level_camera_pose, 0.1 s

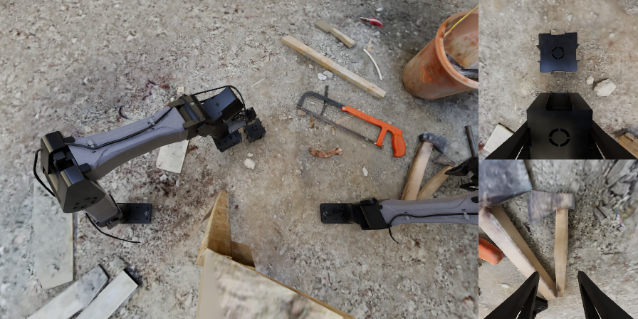R 727 630 66, -2 100 -1, 65 1 -76, 59. L -31 616 211, 29 95 12, 42 -1 -91, 64. Camera 714, 0 98 20, 100 0 0
R682657267498600499565501424059 L492654303529595512542499409064

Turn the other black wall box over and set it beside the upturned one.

R683668266499600501564501423058 L497663305529595514544500410037
